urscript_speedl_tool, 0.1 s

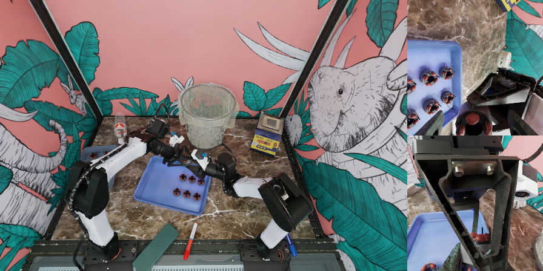R -37 735 445, -89 17 42, 41 -5 91, 34. L -47 727 446, 79 62 -4, 61 -79 -8, 70. Camera 900, 3 77 63, 100 -4 0

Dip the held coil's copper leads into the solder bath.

speedl(in_tool([-0.020, -0.002, 0.005, 0.01, -0.07, 0.03]), a=5) # right
rq_move(192) # right
speedl(in_tool([0.000, 0.000, 0.000, 0.00, 0.00, 0.00]), a=5) # left
rq_move(68) # left
